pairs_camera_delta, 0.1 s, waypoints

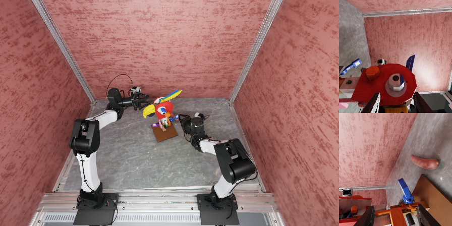R 74 37 918, -44 -47 76, 32 71 63, 52. L -129 -78 863, 99 -13 8, -1 -59 -81, 44. Camera 889, 0 -64 -77

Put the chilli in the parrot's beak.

R: position x=+6 y=+27 z=+13 rotation rx=+3.8 ry=+2.1 rz=-14.0 grip=+1 | L: position x=+0 y=+1 z=-1 rotation rx=+0.0 ry=-0.1 rz=+0.0 grip=-1
